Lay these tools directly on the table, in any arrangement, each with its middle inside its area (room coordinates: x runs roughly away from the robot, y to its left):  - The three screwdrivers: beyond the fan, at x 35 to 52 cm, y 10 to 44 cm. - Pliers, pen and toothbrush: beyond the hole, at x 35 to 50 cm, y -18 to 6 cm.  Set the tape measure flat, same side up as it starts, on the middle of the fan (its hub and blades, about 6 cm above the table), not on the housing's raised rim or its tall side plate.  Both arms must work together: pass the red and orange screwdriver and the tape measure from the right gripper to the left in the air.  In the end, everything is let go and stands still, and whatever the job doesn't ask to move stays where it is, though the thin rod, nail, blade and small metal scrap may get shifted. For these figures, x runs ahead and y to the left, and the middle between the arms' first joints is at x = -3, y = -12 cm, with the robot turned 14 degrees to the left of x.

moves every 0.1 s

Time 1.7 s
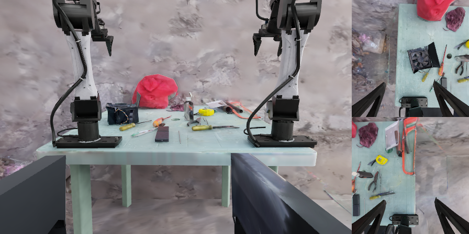C512 R598482481499590544600503498092 L420482482502588547600497502092

L515509494498506501462
L530518487497512502462
L549524481497520503482
L558524477500525503500
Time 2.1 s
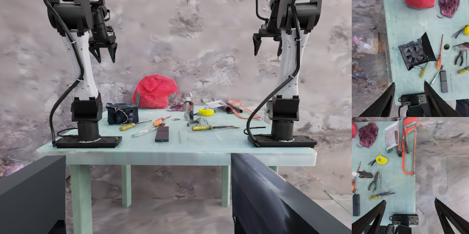C512 R598482481499590544600503498092 L432490478508591541599498485054

L562525475501526502500
L562528475500526501500
L562529476500525501500
L562530476500525501500
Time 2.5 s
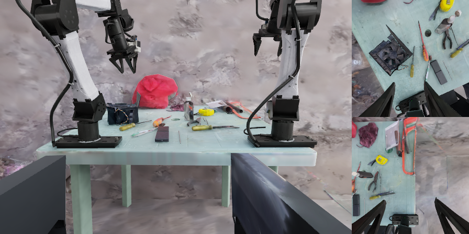C512 R598482481499590544600503498092 L454499471520592535589498455054

L562531476499524502500
L561533477498524502500
L562534478498524502500
L562537477497525503500
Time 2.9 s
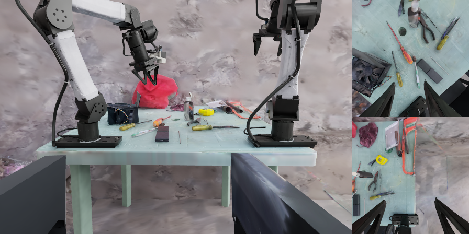C512 R598482481499590544600503498092 L480512463529593524568498426054

L563534476498526503500
L563532476499526502500
L566529477500527501500
L569526477501529500500
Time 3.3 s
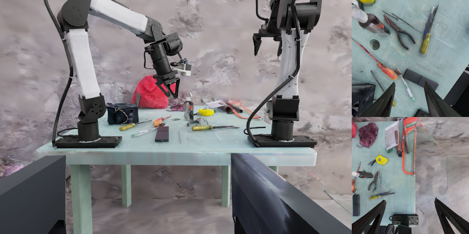C512 R598482481499590544600503498092 L501525455531594514544498410054

L559532479500526500500
L551536482500523498500
L537534490501516496500
L527534495501510496500
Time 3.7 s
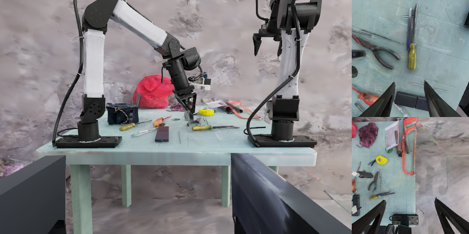C512 R598482481499590544600503498092 L518538452536593508525499403054

L512524496500506499500
L505513495499504501500
L503503495499504500500
L504500495500503499500
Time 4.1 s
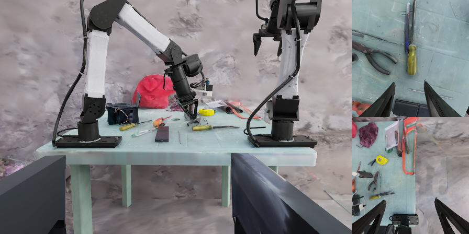C512 R598482481499590544600503498092 L518542452535593508524499403054

L504500496500503499500
L504500496500503499500
L503500497
L502501498
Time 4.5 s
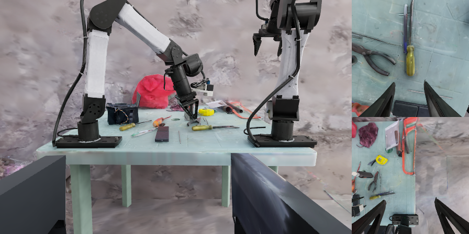C512 R598482481499590544600503498092 L519542451536593507522499402054

L502501499
L501501499
hold
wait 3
L503507501
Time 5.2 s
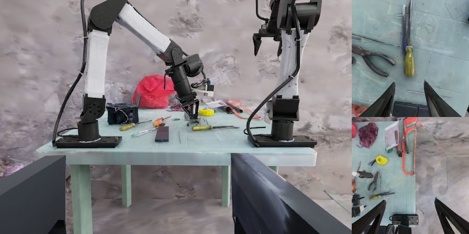C512 R598482481499590544600503498092 L520542451536593507521499402054

L506515502500499500500
L506524502
L504528500499498501500
L501524500499497501500
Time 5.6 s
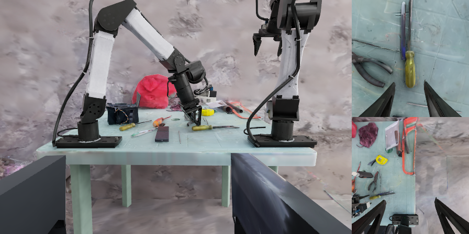C512 R598482481499590544600503498092 L523550452537592507520499402054

L500518500499497502500
L500514500
L501513501
L500508501
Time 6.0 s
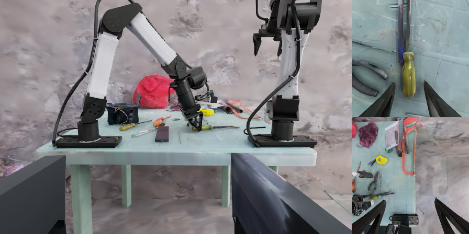C512 R598482481499590544600503498092 L524554452537593507520499402054

L498505501
L498502501
L498501501
L498501501
L498501501
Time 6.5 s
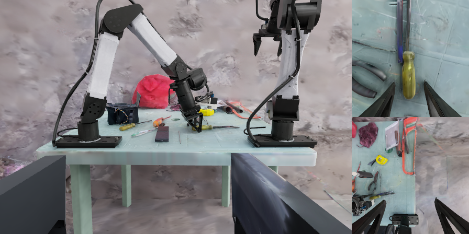C512 R598482481499590544600503498092 L524555452536593506521499402054

L498501502
L498500502
L498500502
L499500501
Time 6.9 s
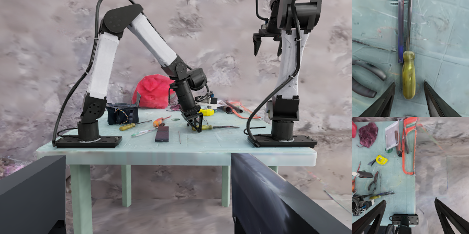C512 R598482481499590544600503498092 L524555452536593506522498403054

R500500500500500500492 L499500501500500500460
R500500500500500500492 L499500501500500500460
L499500499500501500473
L499500499499501500482
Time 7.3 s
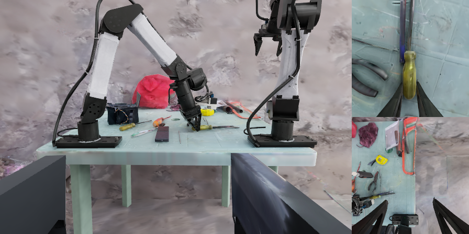C512 R598482481499590544600503498085 L523555452536593508523499403024

L499500499499500500482
L500500499499501500482
L504484502500500498490
L509467504501500495490
R489513509496493498500 L506450510501496495490
R477526517492486496500 L503436516502492494490
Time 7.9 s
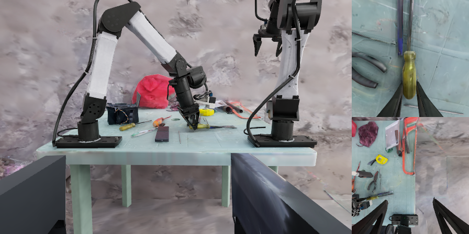C512 R596484482498590543600502502085 L520552450531595505523497403024

R463540529488477493500 L500418526503486492490
R456546535486472491500 L493406533504480492490
R453543541488470490500 L488404537504476493490
R453538543491469491500 L485407538505474494490
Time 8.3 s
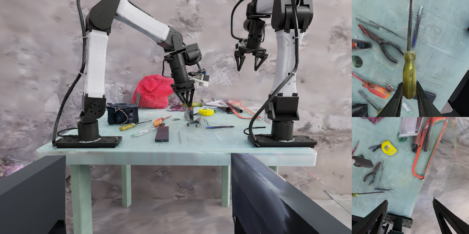C512 R580500494493596526595498532085 L514529456527596507540495409024

R453535544493468492500 L480419547504468495490
R451532546494467493500 L475428554504463496490
R450533546493466494500 L471449567505457497490
R449537545492465494500 L471470575506454498490
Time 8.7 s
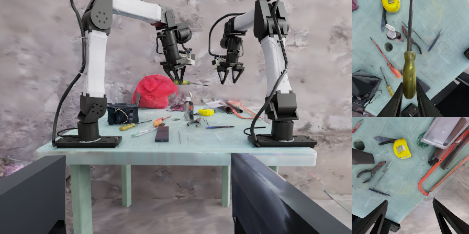C512 R565512506494599514580497560085 L505511469524596516567496426024

R451537542492466494500 L470501578505452500490
R452536541493467494500 L469518578504452501490
R458539535497474496500 L468532572505454501490
R464545529499481499500 L465540567505455501490
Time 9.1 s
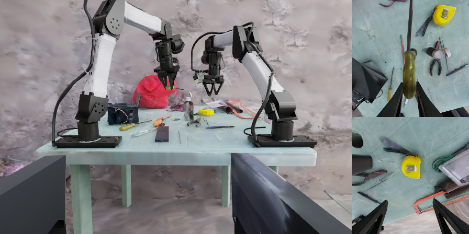C512 R549528519498600500556501583085 L494518492511596525594498465024

R474544518500489499500 L463548559506458501490
R479542516501494500500 L461556552505459502490
R487525507 L464560545505463502490
R493515499 L466560542506466502490
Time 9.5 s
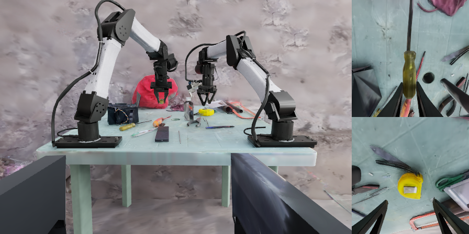C512 R542541524498600501549500587085 L483539512499595533600498508024

R497508497 L472550530505474502490
R497506498 L478540520504481502490
R497506498 L487525511504489502490
R497505499 L494517508503494502490
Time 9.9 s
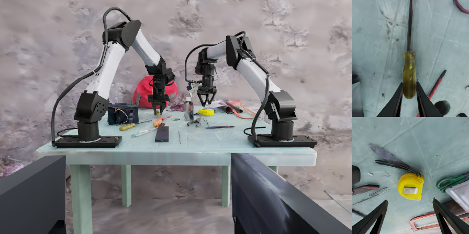C512 R542542524499600500549500587085 L478553516493594534597498525024

R497505499 L494509506503496502490
R497504499 L495504506502497502490
R498502499 L495500505502497503490
L495500505502498502490
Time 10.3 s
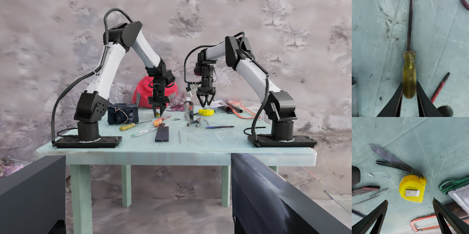C512 R541543523499600499548501588085 L478555516493594534597498526024

L495500505502498502490
L495500505502498502490
L496500505502498502490
L497499504
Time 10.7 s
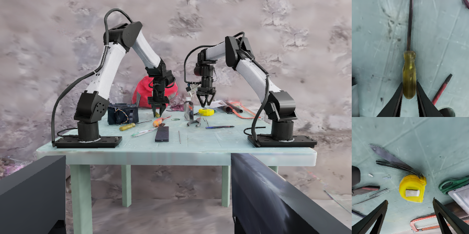C512 R541543523499600499548501588085 L477555516491593535596499527024

L498499504
L499499503
L500499503
L500499502
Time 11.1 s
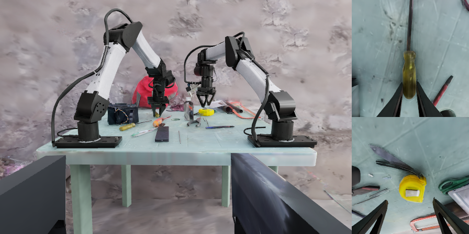C512 R541543523499600499548501588085 L477555517490593535596500528024

L500499502
L500499502
L500499502
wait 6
L501499501
L502499500
hold
hold
R496502507502499501500 L501499500500500500534
R491504513503499501500 L501499500500500500534
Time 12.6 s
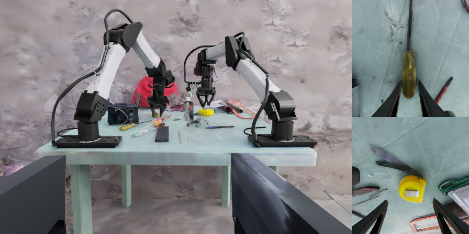C512 R541543524499600500548500588085 L477555518490593536596500528045

R488512514503498501500 L501499500500500500523
R487519512
R489518508 L503483503502500499500
R491514507 L506467507504500497500
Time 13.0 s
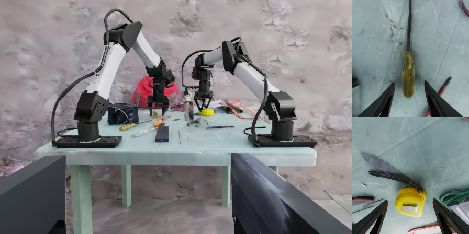C512 R538549526499600500547500589085 L477554518490593536596500528056

R494513505500500500500 L507455507504497494500
R495515502499500500500 L506447504503494490500
R496512502 L508437500504486479500
R496507501 L511429500506479470500
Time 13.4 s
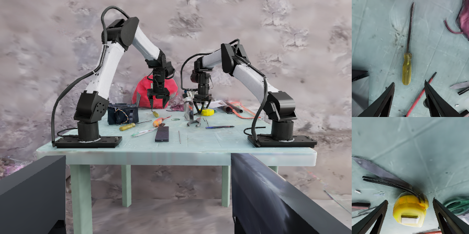C512 R537553527499600500546500589085 L478542519495593536593491536056

R497505500 L511434495507473465500
R498505500 L511444489506472463500
R498505500 L512451486507472462500
R498505500 L511458482507473463500
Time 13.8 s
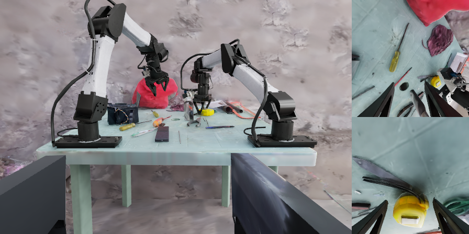C512 R537553527499600500546501589085 L481524520516585550570455555056

R498504500 L509466485507476469500
R498503500 L506473486506479474500
R498500501 L503486487503486483500
R499498502 L502495486500493491500
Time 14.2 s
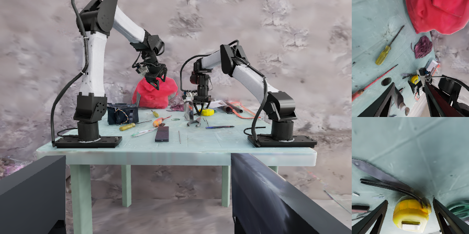C512 R536554526499600499546501589085 L482516519523575561544435563056

R500498501 L502499488499498496500
R499498501 L502497489
R500498501 L502497490
R500498501 L502497490
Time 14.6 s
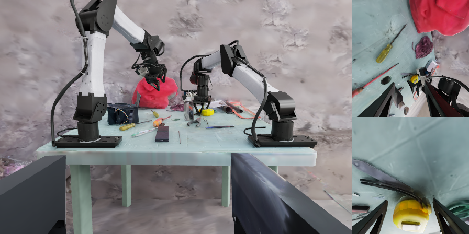C512 R536554526499600499546501589085 L482517518523576561541435564056

R499498501 L502496492
R500498501 L502497495
R500498501 L501499497
hold
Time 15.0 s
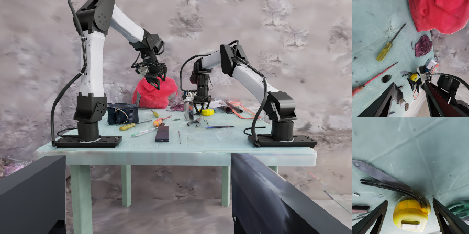C512 R536554527499600500546501589085 L483516516524575562541435563056

hold
hold
hold
R500499500500500500460 L501500500500500500535
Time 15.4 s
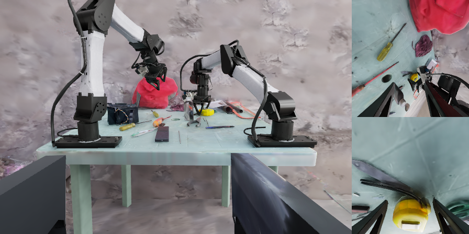C512 R536554527499600500546501589074 L483516516524575561541435564066

R500499500500500500460 L501499500500500500535
R500499500500500500475 L500499500500500500517
R500499500500500500477
R500499500500500500477
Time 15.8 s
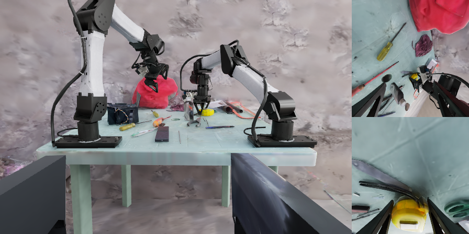C512 R536554527499600500546501589062 L483516516524575561541435563091

R500500500500500500477
R504489499 L501495500499498492500
R509479498501501500490 L502490500498495484500
R510471496502506501490 L508480499501494472500
R510463494504512501490 L512473498503493463500
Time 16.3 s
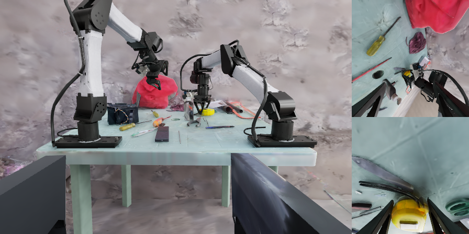C512 R537553525500600498548502588062 L486510517536565567526424560091

R502458496507524504490 L518473500505496463500
R494454501510534508490 L525479502506498465500
R489457504512542511490 L527496514503500477500
R489462502510545514490 L527513522498500488500
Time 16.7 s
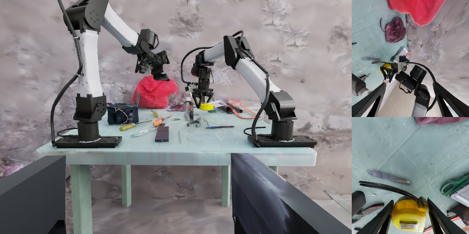C512 R535545527493599509573499569062 L493500521552539576497412548091

R488465499509546515490 L521520518495501495500
R487466497510547515490 L514515512496501498500
R486465497512547514490 L508499507
R487464497513547513490 L506494507
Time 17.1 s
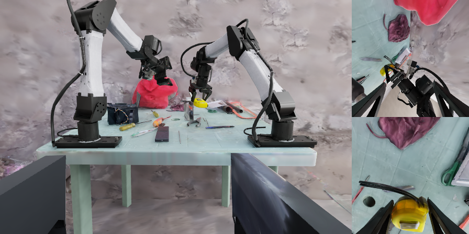C512 R530539529485596525595507531062 L496506523553542574495415552091

R490464499513548512490 L506495506
R494465501512549512490 L506495506
R495460505511550516490 L505498505
R494455508512550519490 L503503503
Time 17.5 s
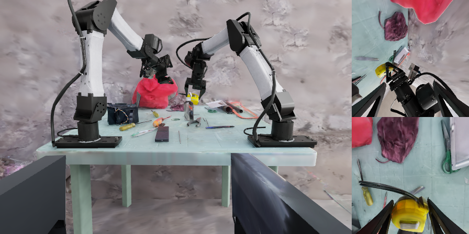C512 R524533529487592538598516493062 L497503524554540574494414551091

R496459506510548522490 L502504501
R497464504509546525490 L501502501
R496463503511544528490
R497463501512542529490
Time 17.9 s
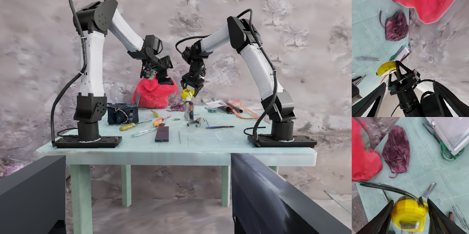C512 R520527532485585551576543451062 L497505524554541574494414551091

R495467501514541528490
R495470501516540527490
R495464503521540526490
R496455505524539526490
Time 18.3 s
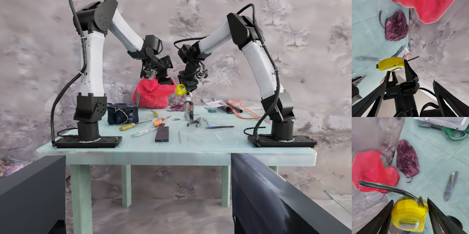C512 R513522534484570569540569439062 L497505524554541574494414551091

R499452504523535523490
R504453502521530521490
R511463500515522514490
R516472498510515507490
